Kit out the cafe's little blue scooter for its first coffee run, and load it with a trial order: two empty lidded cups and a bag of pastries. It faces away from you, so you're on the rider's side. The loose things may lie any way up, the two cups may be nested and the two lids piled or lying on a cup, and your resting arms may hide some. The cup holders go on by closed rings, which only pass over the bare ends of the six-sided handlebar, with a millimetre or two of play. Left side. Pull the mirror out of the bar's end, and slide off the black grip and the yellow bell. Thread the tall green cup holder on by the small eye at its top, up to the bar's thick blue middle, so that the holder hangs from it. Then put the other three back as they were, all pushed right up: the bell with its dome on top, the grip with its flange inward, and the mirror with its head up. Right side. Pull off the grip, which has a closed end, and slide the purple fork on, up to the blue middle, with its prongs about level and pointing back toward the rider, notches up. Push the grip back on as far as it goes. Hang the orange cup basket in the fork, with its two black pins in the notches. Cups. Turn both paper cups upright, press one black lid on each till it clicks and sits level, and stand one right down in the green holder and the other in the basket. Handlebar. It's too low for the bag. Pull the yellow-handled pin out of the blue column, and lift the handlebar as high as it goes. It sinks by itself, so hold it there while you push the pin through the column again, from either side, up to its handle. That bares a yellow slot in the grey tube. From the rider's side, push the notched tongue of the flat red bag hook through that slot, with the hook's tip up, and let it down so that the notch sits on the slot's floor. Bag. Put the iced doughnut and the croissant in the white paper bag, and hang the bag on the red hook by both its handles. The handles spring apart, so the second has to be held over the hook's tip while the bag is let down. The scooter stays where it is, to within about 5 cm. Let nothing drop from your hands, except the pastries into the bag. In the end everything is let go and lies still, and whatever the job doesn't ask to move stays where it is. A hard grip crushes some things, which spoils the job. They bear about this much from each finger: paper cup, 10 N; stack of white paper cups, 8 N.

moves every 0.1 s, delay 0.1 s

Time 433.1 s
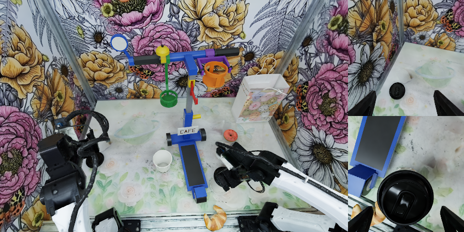C551 R559690319485595527586498552094 L419639334468542585594500535082

R494506508
R494506507
R494504506
R494502505
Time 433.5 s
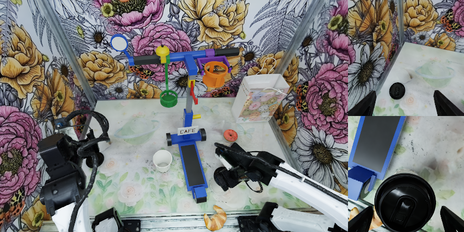C551 R559692319485595527586499552094 L419639334468542585594500535082

R495500505
R495500504
R496500504
R496500504
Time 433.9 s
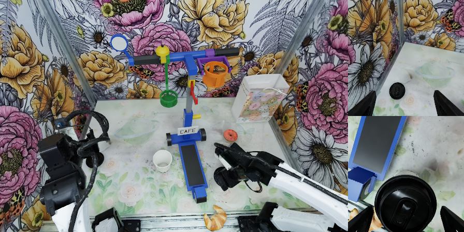C551 R558692320485595528586499552094 L419639334468542585594500535082

R496500503
R497500502
R498499501
R499500501
